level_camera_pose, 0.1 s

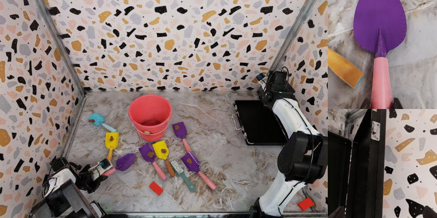R 541 621 624, 64 51 57, 59 -81 5, 84. L -272 836 320, 44 76 47, 59 15 -79, 21. Camera 876, 0 76 65, 100 0 0
R635655406564551557559419505084 L432709330544576547559515421021

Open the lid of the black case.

R628651404567550555559419502084 L434713328549574547560510421000
